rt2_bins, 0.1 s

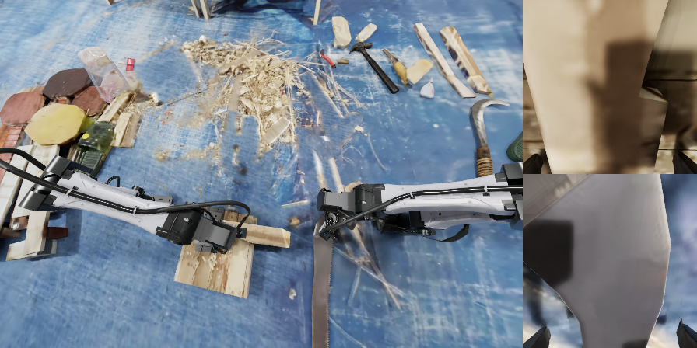R 17 -233 23, 0 3 -100, 54 84 3, 92. L -77 180 81, -1 -4 -100, -100 5 1, 91. Camera -90 4 730, 33 6 -94, 8 -100 -3

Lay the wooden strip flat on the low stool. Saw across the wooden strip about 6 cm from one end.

0 128 129 138 130 127 128 0 128 128 138 126 128 129 0
